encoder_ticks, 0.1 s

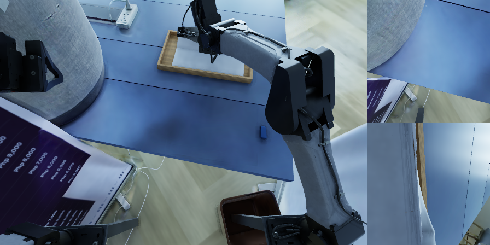R joints 24 148 129 -24 33 -65, 632 -127 83, 77 -24 -59, 57 -15 81, 9. L joints -16 77 99 -84 -7 -15, 277 255 304, 47 0 -89, 1 -100 0, 92. Camera 71 5 542, 43 -2 -90, -4 -100 0
2324,3727,3516,1771,2418,1313,9,1867,2929,3172,1091,1968,1875,92

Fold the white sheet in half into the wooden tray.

2349,3676,3418,1730,2388,1360,0,1867,2929,3172,1091,1968,1875,92
